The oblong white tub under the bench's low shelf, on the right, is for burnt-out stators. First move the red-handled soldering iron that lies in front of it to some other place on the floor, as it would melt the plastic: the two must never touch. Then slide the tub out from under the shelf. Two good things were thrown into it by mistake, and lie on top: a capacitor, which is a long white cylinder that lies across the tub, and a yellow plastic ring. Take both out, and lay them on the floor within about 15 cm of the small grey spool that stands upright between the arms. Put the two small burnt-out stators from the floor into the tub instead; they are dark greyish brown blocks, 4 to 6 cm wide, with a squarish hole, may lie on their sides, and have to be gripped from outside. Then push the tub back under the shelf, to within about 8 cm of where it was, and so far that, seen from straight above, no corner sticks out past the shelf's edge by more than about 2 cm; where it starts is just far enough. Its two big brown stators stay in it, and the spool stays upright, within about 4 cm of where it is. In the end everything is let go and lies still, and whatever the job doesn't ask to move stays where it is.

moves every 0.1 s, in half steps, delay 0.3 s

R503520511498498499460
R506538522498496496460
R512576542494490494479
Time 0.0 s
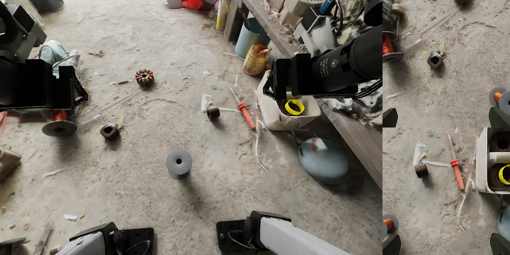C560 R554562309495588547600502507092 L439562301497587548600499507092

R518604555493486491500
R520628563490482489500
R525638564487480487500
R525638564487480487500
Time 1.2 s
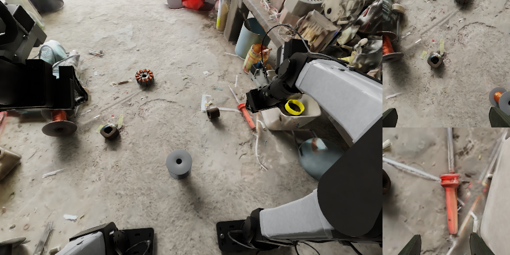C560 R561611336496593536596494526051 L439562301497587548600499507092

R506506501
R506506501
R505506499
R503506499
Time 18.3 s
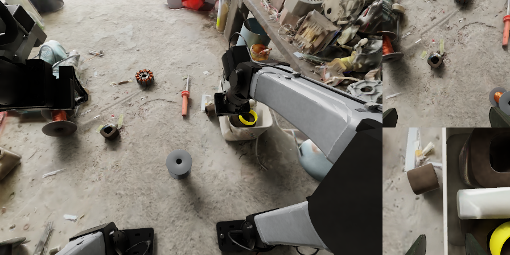C560 R535612331502594534600496506043 L439562301497587548600499507092

R551388484499480506500
R587410487490470508500
R579444489489466507500
R549464496492464505500
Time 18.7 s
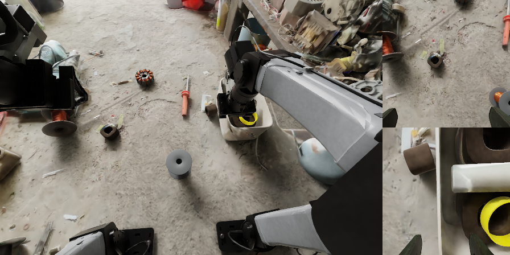C560 R539604324503597525600496507049 L439562301497587548600499507092

R512478503497470505500
R496482507502480504500
R495480509505488503500
R496478507505494503500
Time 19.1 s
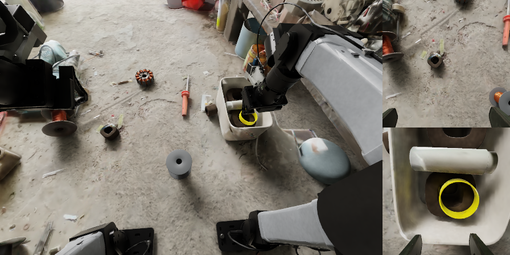C560 R551599322499599516599499517049 L439562301497587548600499507092

R496478507505496503500
R498478508
R497484505
R499490502
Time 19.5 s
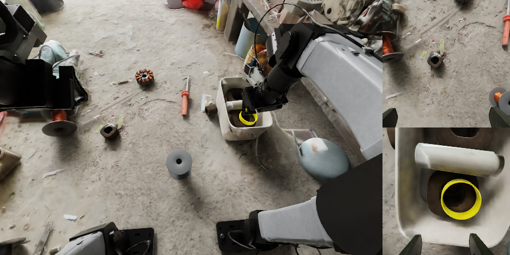C560 R551599322496599516597500523049 L439562301497587548600499507092

R498494499
R500496500
hold
hold
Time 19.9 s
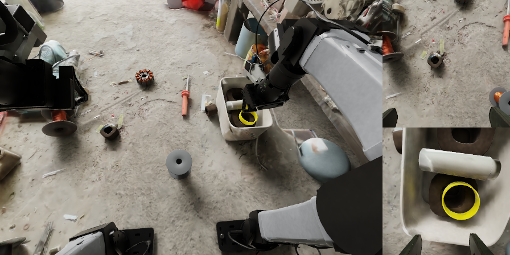C560 R551597323495598517597501524049 L439562301497587548600499507092

R512508507501514498534
R524518514501528498534
R527548521500532500516
R528578524498532499500
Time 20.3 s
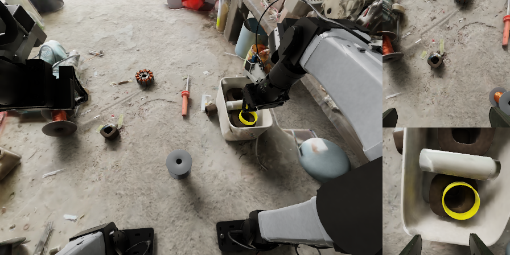C560 R551597323495598517597501524058 L439562301497587548600499507092

R518596509491522499500
R511596497487516499500
R508580495489510498500
R506570494492508498500
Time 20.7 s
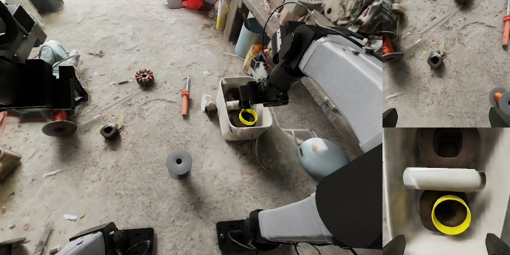C560 R554602328496597523599501512083 L439562301497587548600499507092

R506554490492506498500
R505540487492506498500
R505528487493506496500
R505526487493506496500
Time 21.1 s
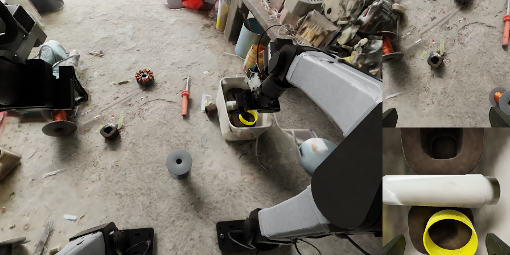C560 R554611330496598521600502510083 L439562301497587548600499507092

R505526487493506496500
R504526489492506498500
R503520490494504499500
R501514494
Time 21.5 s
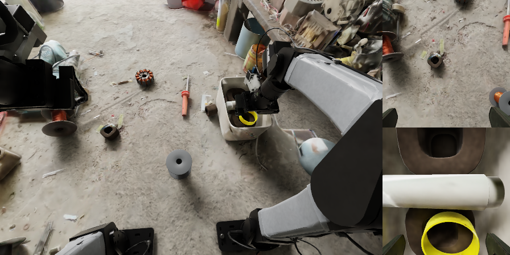C560 R555612329497598520600501509083 L439562301497587548600499507092

R502506497
hold
hold
hold
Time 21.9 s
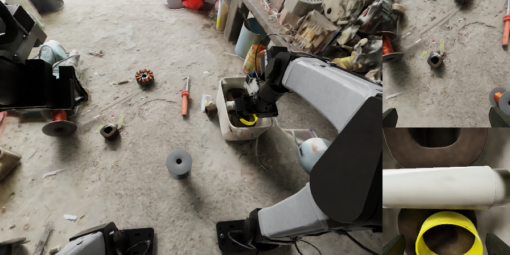C560 R555615328498598518600501507083 L439562301497587548600499507092

R500500500500500500460
R499500502500500500460
R499500502500500500460
R499500502500500500460
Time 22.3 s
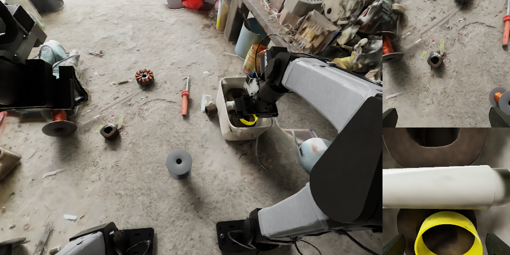C560 R555615328498598518600501507073 L439562301497587548600499507092

R499498502500500500460
R500498500500500500460
hold
hold
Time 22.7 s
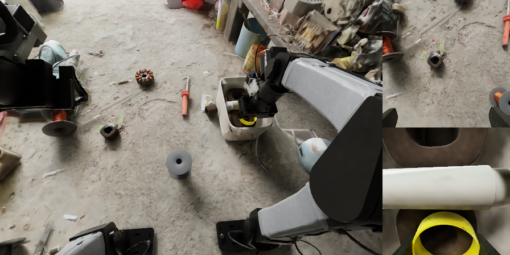C560 R555615328498598517600501507058 L439562301497587548600499507092

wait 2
R500474500
R500450500
R492412498
R487386499510500499490
R456406460513500498490
R423430422514500499490
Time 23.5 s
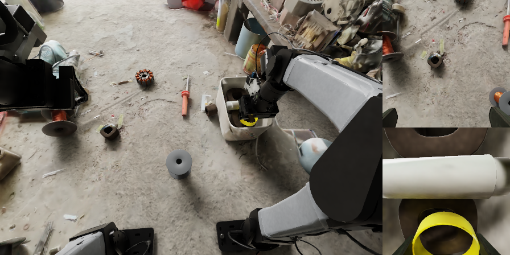C560 R555613326498599514600501507058 L439562301497587548600499507092

R396458385509500501490
R394482369
R398496367502506501490
R401502366502510501490
